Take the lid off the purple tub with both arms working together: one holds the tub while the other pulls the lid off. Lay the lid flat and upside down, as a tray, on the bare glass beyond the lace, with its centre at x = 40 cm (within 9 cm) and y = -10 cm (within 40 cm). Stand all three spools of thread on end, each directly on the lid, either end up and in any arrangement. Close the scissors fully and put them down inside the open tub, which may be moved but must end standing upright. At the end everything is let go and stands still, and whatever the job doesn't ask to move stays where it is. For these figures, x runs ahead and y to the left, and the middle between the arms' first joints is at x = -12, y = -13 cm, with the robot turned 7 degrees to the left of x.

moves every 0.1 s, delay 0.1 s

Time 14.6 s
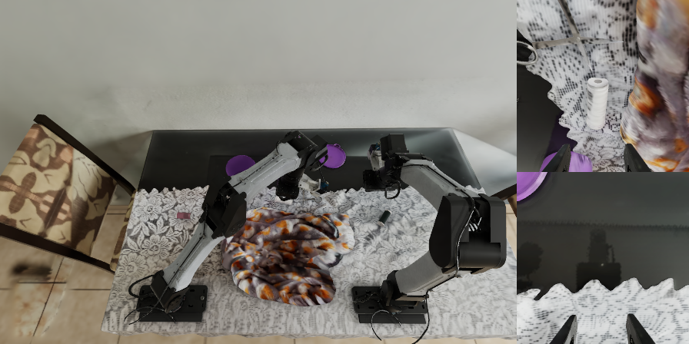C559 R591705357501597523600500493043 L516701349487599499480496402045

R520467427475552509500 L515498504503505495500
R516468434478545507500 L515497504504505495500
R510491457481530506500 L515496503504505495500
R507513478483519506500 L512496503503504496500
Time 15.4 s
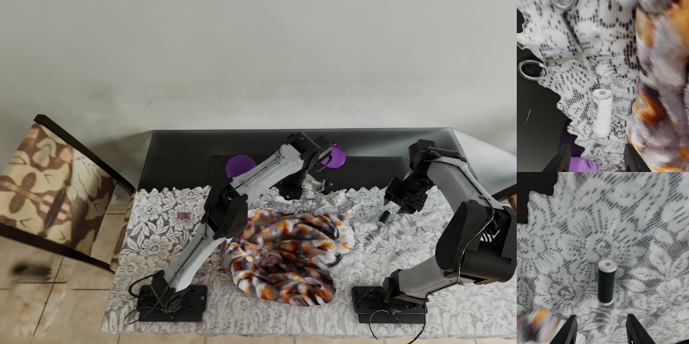C559 R600700336493600495579503438043 L519701349490599502475499403045

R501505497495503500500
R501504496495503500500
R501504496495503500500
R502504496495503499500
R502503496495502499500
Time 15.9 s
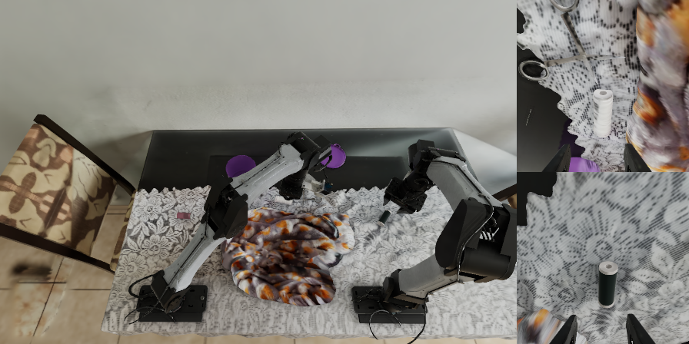C559 R600701336492600495578503438043 L519701350490599502475499403045

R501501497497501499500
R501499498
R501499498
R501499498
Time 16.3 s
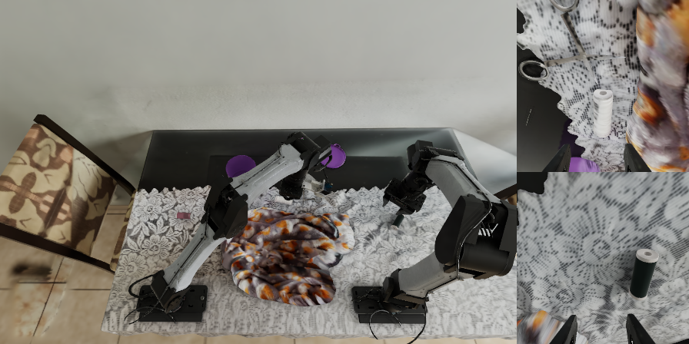C559 R600702335491599492577502436043 L519701350490599502475499403045

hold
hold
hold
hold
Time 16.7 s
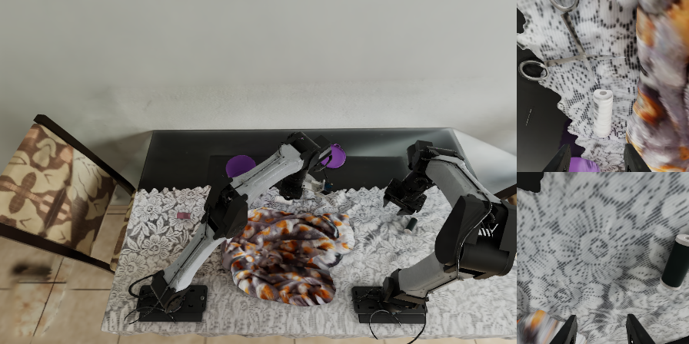C559 R600702335492599491577501436043 L519701350490599502475499403045

hold
R512492492501497499500 L501508502503500501500
R524485483501494498500 L502517504505499502500
R546475479505496496500 L501529502504498503494
R559468478508497494500 L502531499504499503494
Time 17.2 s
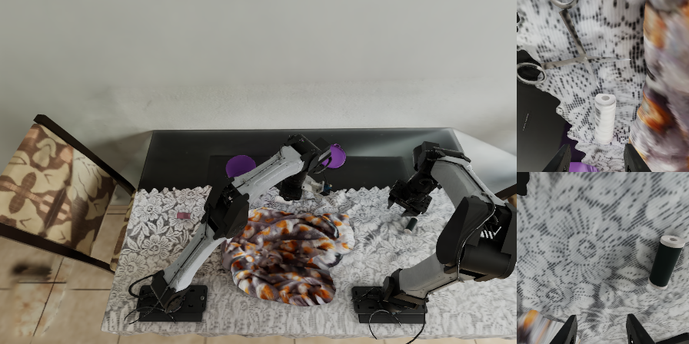C559 R605700333493599491577500436043 L519705350488599503476500403043

R550487487505498497500 L502529497503499502495
R534510498500498500500 L502527496502500501500
R513523503496496504500 L500518497501500501500
R504526505495496505500 L499512497
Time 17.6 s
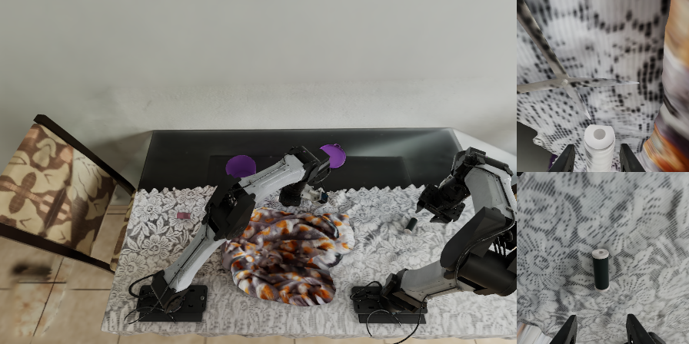C559 R620697327495600494574499433043 L518715349484599504476500403038

R502515505499497503500 L500508497500500500500
R502506505 L499509496
R501503504 L498509495499500502478
R500502504 L498509495499500502478
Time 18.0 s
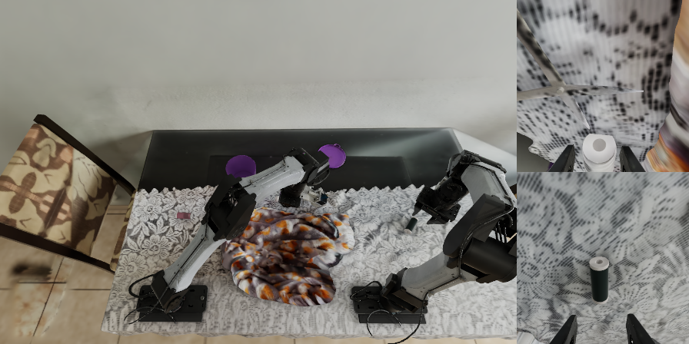C559 R621701327493599490575499434043 L518716349485599504476500403033

R500503504 L497509496499500502472
R500502503 L496510496499500502480
R500502503 L497494496499498502481
R499502502 L498478496499497501481
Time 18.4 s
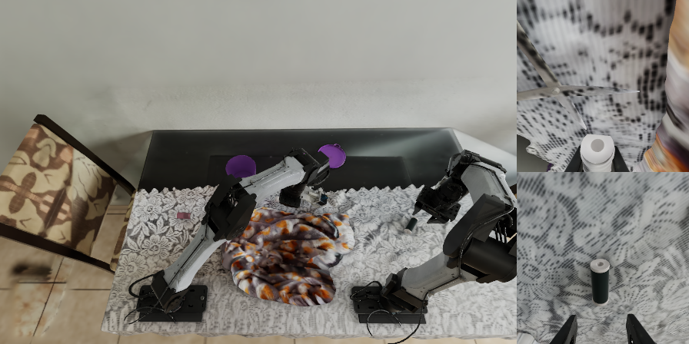C559 R621701328493599491576499435043 L518716348485599504476500403020

R499502501 L519456518508490487490
R499502500 L538440538516483472490
R499502499 L546448549520478464490
R499502498 L549455554522476459490
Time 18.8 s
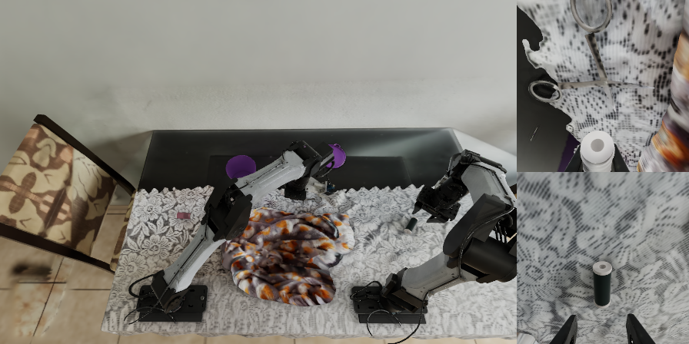C559 R621702329493599492576501435043 L525706354496599512485511402020

R499501498 L548460555521476457490
R499501498 L547464553520477457490
R499501498 L548463551518479456490
L548458550518481455490
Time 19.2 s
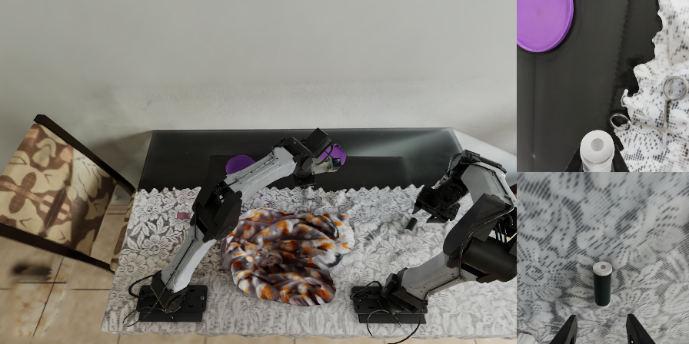C559 R621702329492599492576501435043 L536700367525592531514528405020

L547461551517483455490
L546466551516484455490
L544462550515486454490
L543461549515487453490
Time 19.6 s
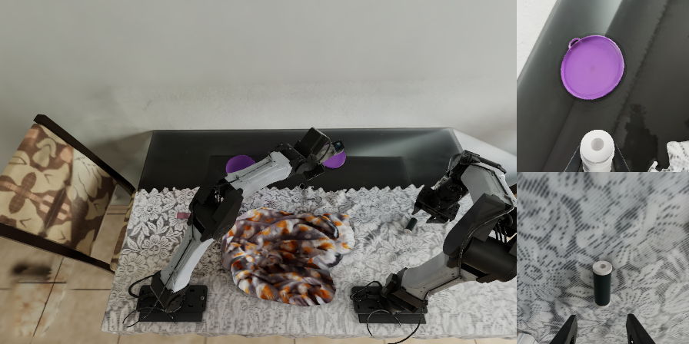C559 R621702328492599492576501435043 L547696378548574547541529413020

L544463548514489452490
L543467546514491452490
L543477544513493453490
L542477544513494453490
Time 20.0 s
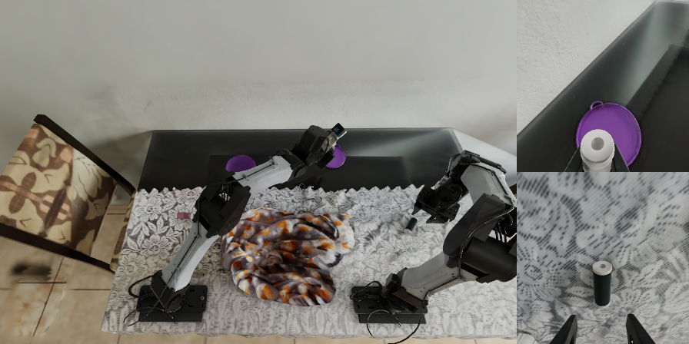C559 R621702328492599492576501435043 L559691391565546560561516422020

L533491535511496464490
L521507525509497475490
L510512514506499486490
L505511509505500491490
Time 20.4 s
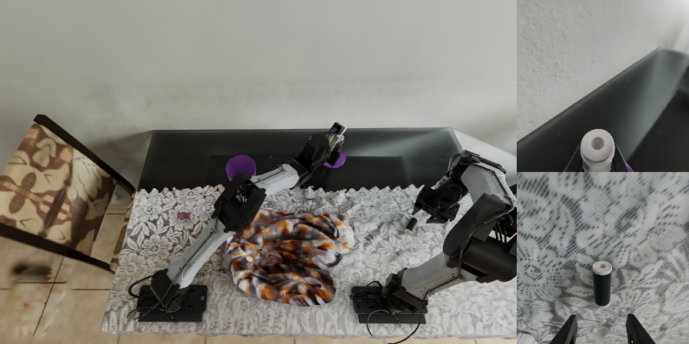C559 R621702328492599492576501435043 L569697400571524566567502426020

L502499506505500493490
L502488506505500493490
L502483505506500493490
L502484505505500494490
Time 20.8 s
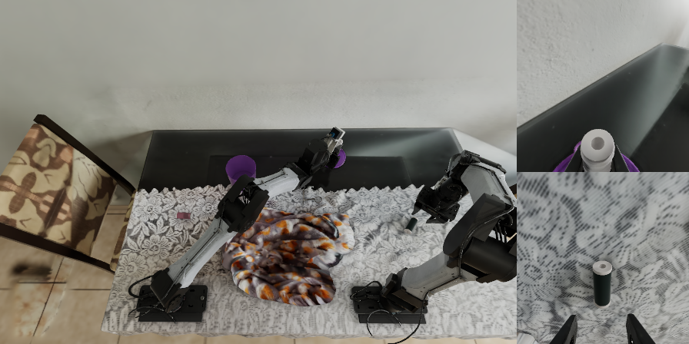C559 R621702328492599492576501435043 L570702400572523566568500426020

L501487505505500495490
L501489504504500495490
L500491504504500495490
L499496503503500497490
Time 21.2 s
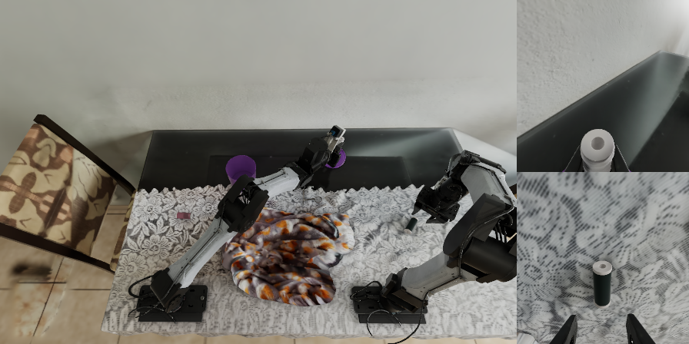C559 R621702328492599492576501435043 L570699401572519566568500426020

L499499502
hold
hold
hold
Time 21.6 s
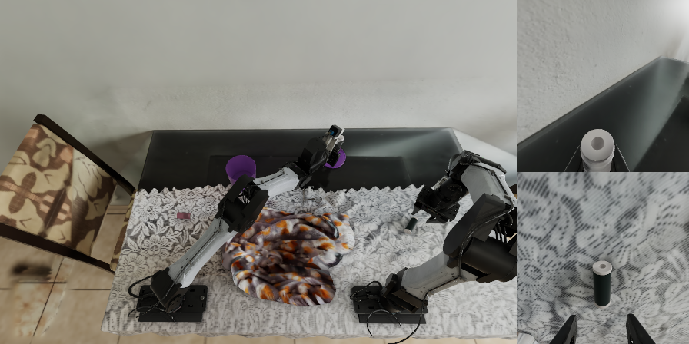C559 R621702328492599492576501435043 L570699402572516567568500427020

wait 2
R499508500497500502500 L500506499
R499517500495500505500 L500511499500500500490
R499528500493500506495 L500517499
R500534501493500507495 L500523499
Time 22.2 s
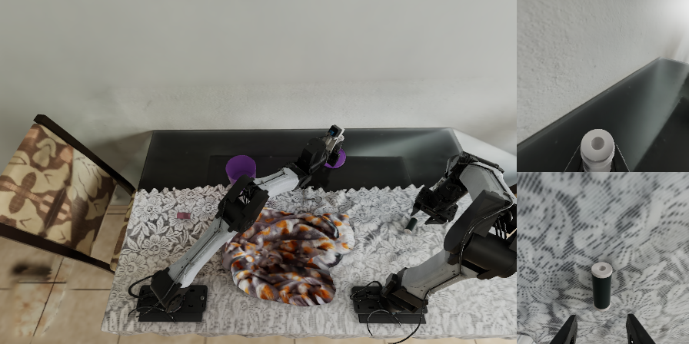C559 R621705328490599488576500435042 L570699402573516567568500426020

R500532502496500504495 L500521499
R500529503 L500515499
R499520502500499501500 L501504500500500500514
R500513502 L501498500501500499505
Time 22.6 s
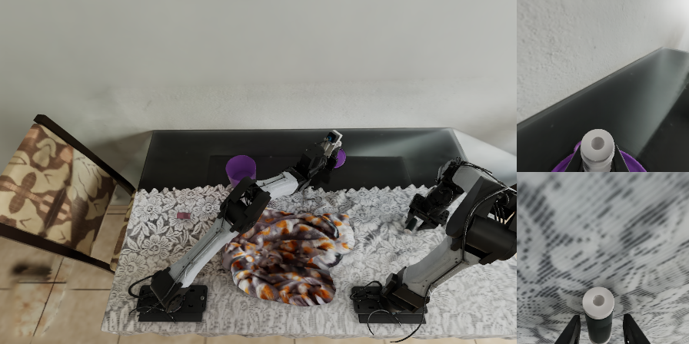C559 R620715326484597480576499434037 L570707401572517567568500426020

R500510504 L501498500500500500516
R500509503501499501500 L500500500500500500509
R500507503501499501478 L498482497501500499507
R500508503501499501478 L496464495
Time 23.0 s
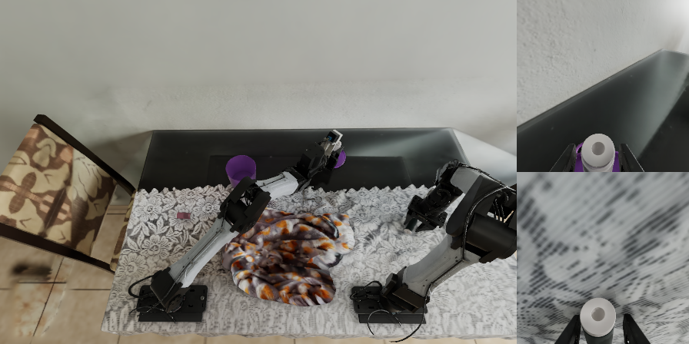C559 R619717326484597480575499434032 L570706401573516567568500426036

R500508501500499501472 L488447489501499497500
R500507500500499501478 L481425485502497494500
R499490501500499501479 L467425475494490490500
R499473502501498501479 L456436467485482487500
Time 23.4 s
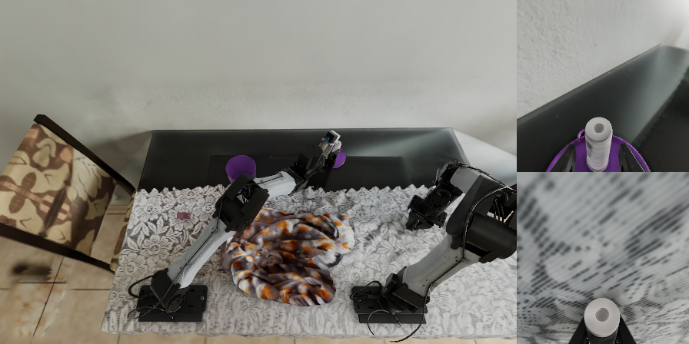C559 R619717326483597480575499434022 L565702397572521566568498427036

R491463527515493494490 L438468455472474489500
R484457553529488486490 L426495449462468491500
R469456573543482480490 L420510440456466494500
R459461584551479477490 L416514437455465495500
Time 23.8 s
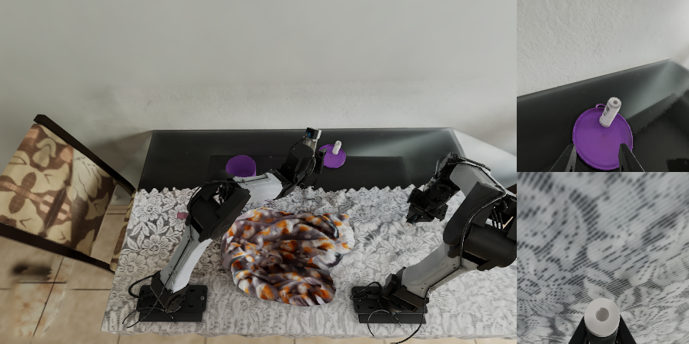C559 R616708333492599492581502441022 L546691386558534574581475447036

R456468579550480480490 L412510438457464495500
R458468577550481483490 L408509438458463496500
R462465575549483486490 L409509437460464496505
R462461572548483488490 L410512433461465496505
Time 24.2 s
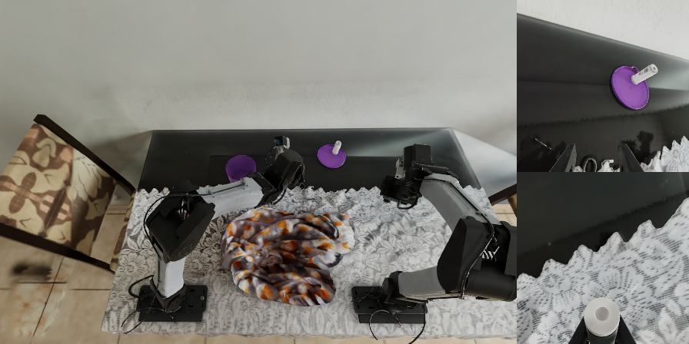C559 R600702350506595532594505467022 L524690370540560569588455488037

R463461568546484490490 L406514433463465497500
R463462565544484492490 L406514432464465498500
R465462560543485494490 L408513430465465498500
R465461557542486496490 L410512428466466498500
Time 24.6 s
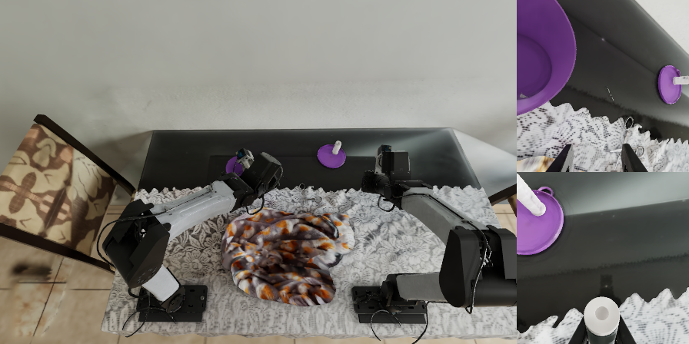C559 R587700364505578562599505487022 L499689356525578557581451532040

R464461553540486498490 L410513426466466499500
R462458550540486500490 L410512425466467499500
R464452549541487501490 L411510430466467500500
R465448547541487502490 L412509433467468499500
